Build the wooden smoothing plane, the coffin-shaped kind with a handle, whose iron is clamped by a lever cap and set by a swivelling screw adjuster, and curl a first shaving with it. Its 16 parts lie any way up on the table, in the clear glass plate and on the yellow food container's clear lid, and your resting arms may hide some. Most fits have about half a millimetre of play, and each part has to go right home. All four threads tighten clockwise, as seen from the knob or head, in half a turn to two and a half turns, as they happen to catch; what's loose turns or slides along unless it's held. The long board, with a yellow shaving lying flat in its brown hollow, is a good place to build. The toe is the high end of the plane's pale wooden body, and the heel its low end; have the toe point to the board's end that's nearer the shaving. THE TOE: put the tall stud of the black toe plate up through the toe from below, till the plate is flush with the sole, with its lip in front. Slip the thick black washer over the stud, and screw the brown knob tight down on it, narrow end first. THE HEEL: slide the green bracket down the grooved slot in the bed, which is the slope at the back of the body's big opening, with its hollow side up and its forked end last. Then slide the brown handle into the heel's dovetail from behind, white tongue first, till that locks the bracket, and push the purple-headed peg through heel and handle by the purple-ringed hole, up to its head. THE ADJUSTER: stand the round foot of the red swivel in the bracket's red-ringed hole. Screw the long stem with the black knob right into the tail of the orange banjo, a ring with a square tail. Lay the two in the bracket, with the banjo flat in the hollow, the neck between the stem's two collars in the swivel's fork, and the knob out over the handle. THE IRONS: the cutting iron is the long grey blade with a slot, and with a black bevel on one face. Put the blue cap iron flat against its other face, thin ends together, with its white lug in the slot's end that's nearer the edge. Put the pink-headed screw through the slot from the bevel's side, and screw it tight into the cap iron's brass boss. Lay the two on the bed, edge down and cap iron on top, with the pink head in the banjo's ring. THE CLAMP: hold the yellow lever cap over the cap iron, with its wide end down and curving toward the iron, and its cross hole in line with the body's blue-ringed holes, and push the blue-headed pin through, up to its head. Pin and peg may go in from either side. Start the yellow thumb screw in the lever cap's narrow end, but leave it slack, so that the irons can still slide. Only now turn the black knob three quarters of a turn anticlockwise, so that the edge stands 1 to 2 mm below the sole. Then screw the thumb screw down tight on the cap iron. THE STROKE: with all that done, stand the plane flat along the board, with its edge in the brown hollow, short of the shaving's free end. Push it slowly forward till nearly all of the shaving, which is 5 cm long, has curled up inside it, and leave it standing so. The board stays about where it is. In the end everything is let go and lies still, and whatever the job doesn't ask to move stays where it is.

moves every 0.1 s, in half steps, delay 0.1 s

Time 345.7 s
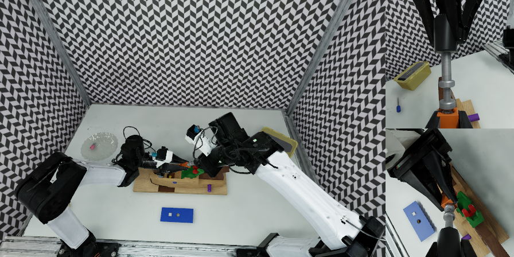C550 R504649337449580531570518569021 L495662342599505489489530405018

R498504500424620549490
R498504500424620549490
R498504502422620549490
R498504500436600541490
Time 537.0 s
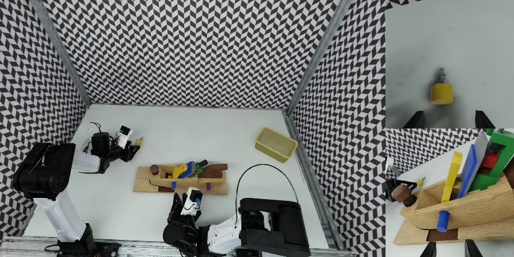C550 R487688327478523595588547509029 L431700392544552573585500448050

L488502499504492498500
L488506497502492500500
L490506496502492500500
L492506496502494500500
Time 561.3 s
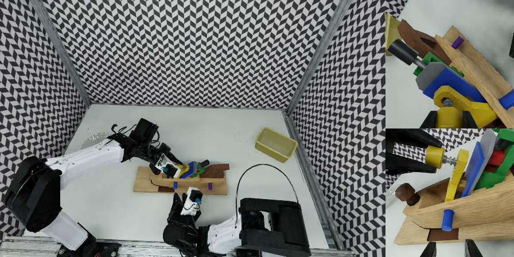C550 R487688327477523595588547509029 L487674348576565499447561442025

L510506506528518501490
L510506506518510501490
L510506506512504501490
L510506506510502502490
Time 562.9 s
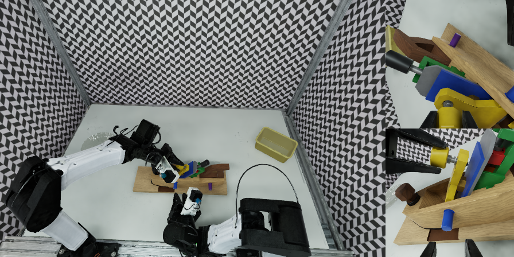C550 R487688327477523595588547509029 L489675348575566501442567454025

L502500502500500500519
L502498502500500500513
L500488502
L500484504
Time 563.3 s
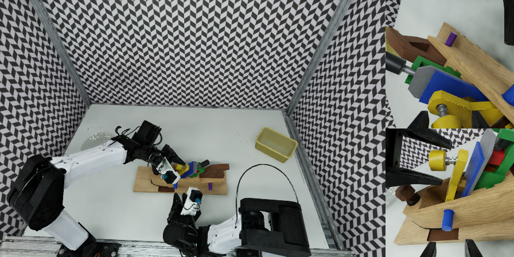C550 R487688327477523595588547509029 L489677348574567500441565453043

L500484504
L500486508501502486500
L499488512501504476500
L499490514501504470500
L503488512465478474500
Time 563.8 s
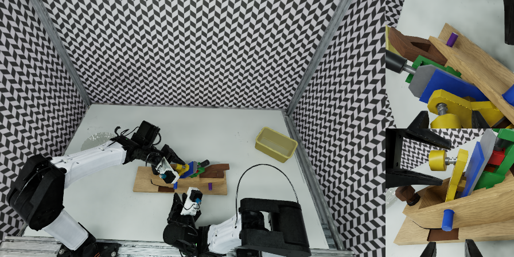C550 R487688327477523595588547509029 L487678348577564500444567452043

L508482508431452481500
L512482503401432486500
L508488502383420491500
L506490502374414492500
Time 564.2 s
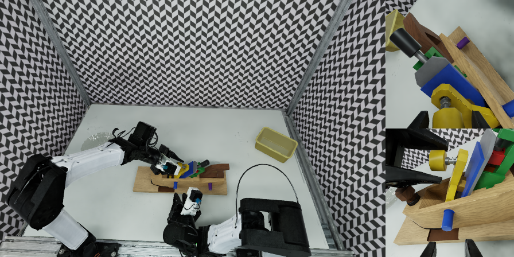C550 R487688327477523595588547509029 L488677349580559499466545418043

L506492502370412494500
L506492502368410494500
L504492502368410494500
L504492502366410494500
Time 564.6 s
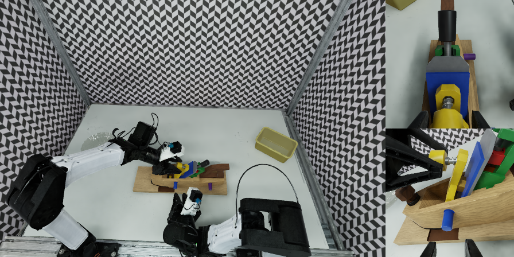C550 R487688327477523595588547509029 L488677350581559499509486401043

L504492502366410494500
L504492504366410494500
L504494504366410496500
L504494504368408496500
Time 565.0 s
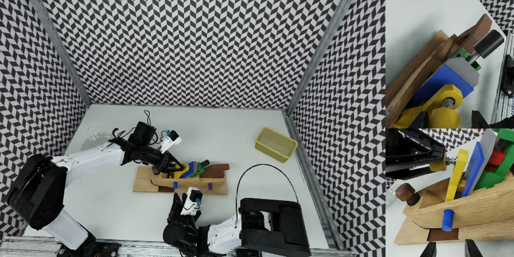C550 R487688327477523595588547509029 L488677349581558497546433442043

L502494506368408496500
L502494506368408496500
L504494506368410496500
L504492508406434496500
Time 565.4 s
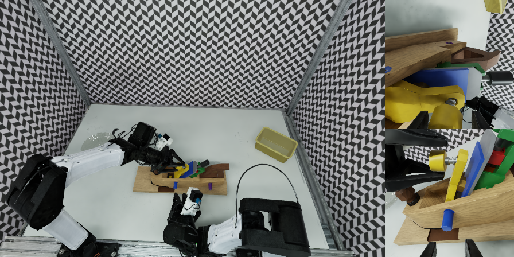C550 R487688327477523595588547509029 L487678349582558497557420518043

L504492508444460494500
L504492508474480495500
L504492508490490494500
L504494508496496494500
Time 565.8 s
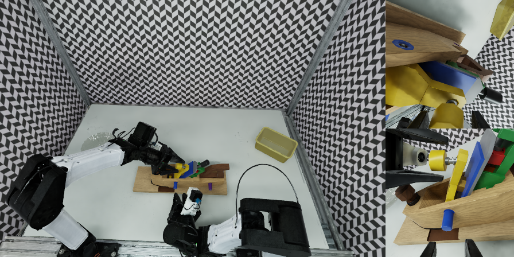C550 R487688327477523595588547509029 L487678349582558497552428546043

L504492508
L502494506
L500498506
L500500504
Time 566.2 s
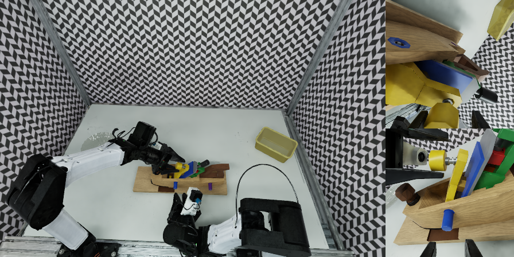C550 R487688327477523595588547509029 L488677349583556498550427547043

hold
hold
L500504500
L498504500
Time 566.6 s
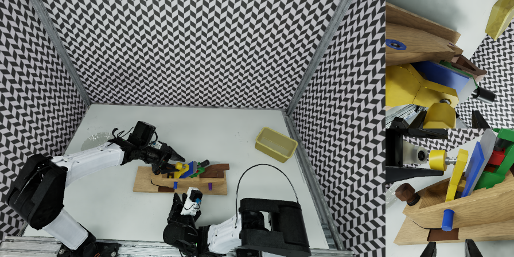C550 R487688327477523595588547509029 L488676350583555498550427547043

hold
hold
hold
hold
L500502498500500502460
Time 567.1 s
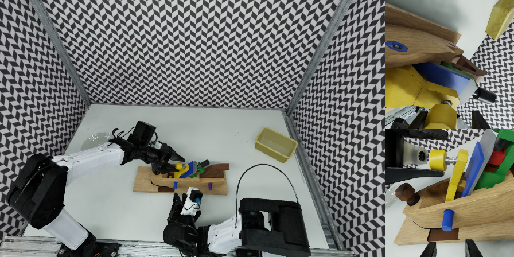C550 R487688327477523595588547509029 L488677350583555498550427547043

L500502498500500502460
L500502498500500502475
L500500498500500502475
L500500498500500502475
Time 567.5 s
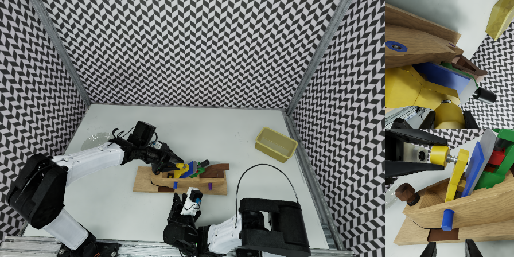C550 R487688327477523595588547509029 L488677350583555498550427546026

L504502498501500516490
L508502498501500530490
L506502500501498528490
L502502500501498520490
L500504500502500510490
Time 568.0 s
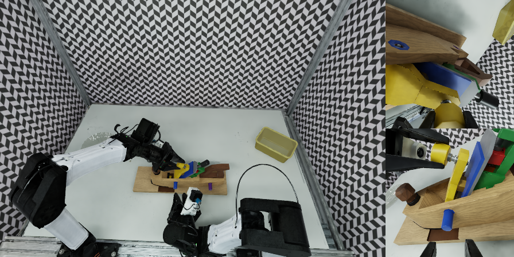C550 R487688327477523595588547509029 L488676350578563498557432546026

L500504500500500508490
hold
hold
hold
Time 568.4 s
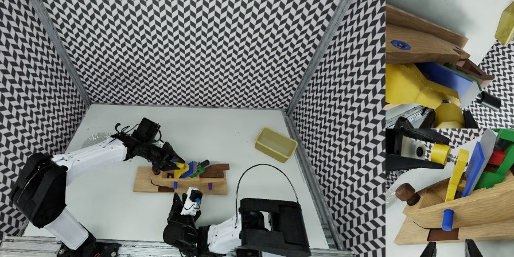C550 R487688327477523595588547509029 L488676350576565498558433546026

hold
hold
hold
hold
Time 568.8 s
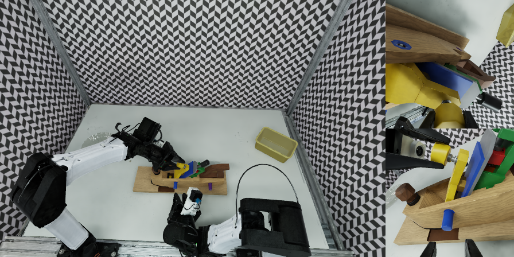C550 R487688327477523595588547509029 L488676350575566498559433546026

hold
L502502500534530499490
L502502500570560499490
L502502500598584500490
L500502500612596499490
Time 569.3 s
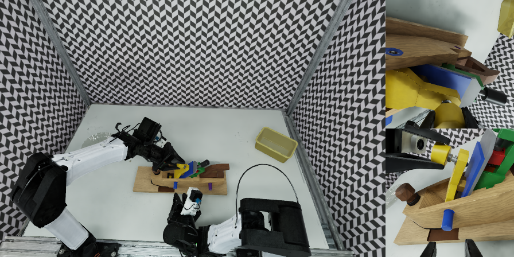C550 R487688327477523595588547509029 L488676350575566498565426517026

L500502502618602499490
L500502502622604499490
L500502502624606499490
L500502504626606498490
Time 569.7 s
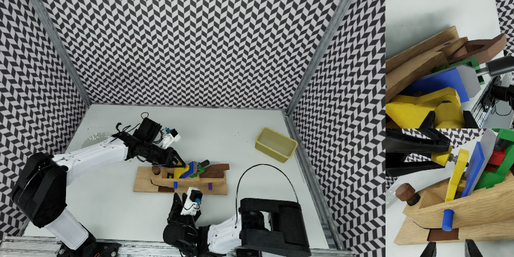C550 R487688327477523595588547509029 L489676350575566497554436445026

L498502504626606496490
L498500506628608496490
L498500506628608496490
L498500506628608496490
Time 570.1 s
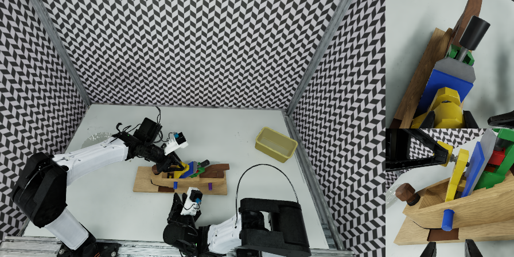C550 R487688327477523595588547509029 L489676349574567497511483402026

L500498508628606496490
L500498508628608496490
L500498508628608496490
L500496508628608494490
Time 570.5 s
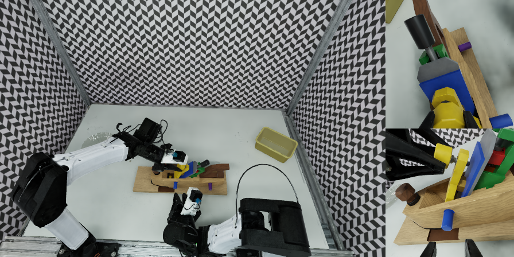C550 R487688327477523595588547509029 L489676349574567498461540417026

L502496508594578496490
L502494506558548495490
L502494506530524495490
L502494506516512495490
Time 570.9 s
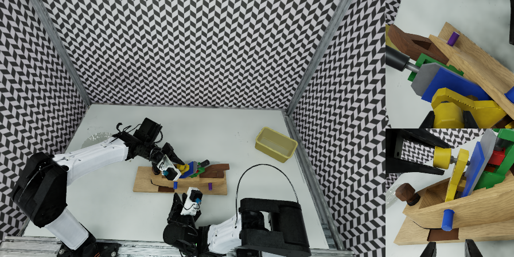C550 R487688327477523595588547509029 L489676349574568498440564453026

L502494506508506496490
L502494506506502496490
L502494506
L502494506
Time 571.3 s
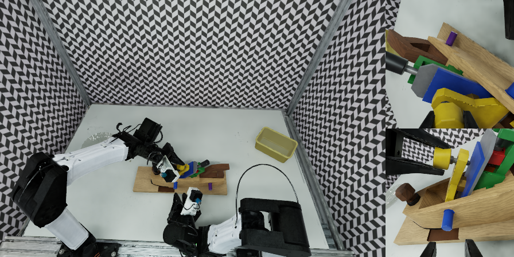C550 R487688327477523595588547509029 L489676349574568498438566457026

L502494504
L502496504
L502496502
L504496502
R510496502 L502498502
R518490501 L500498502500500500490
R544476502
R566466501
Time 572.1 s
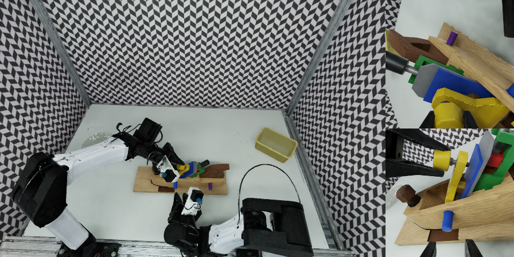C550 R489686327477523595587549510029 L489676349574567498439566457026

R558476501
R558476509493498486507 L500498502500500500516
R561480519487494477507 L500498502500500500516
R555488518487494475500 L500498502500500500514
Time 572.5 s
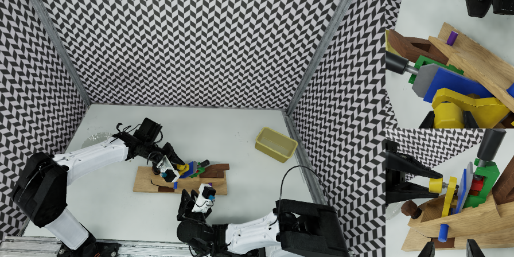C550 R498677328476523594585552509036 L489676349574567499439567457041

R539502522477488467500
R521526527466482455500 L498498498
R515524533456480456500 L498498498
R509510528450478462500 L498498498
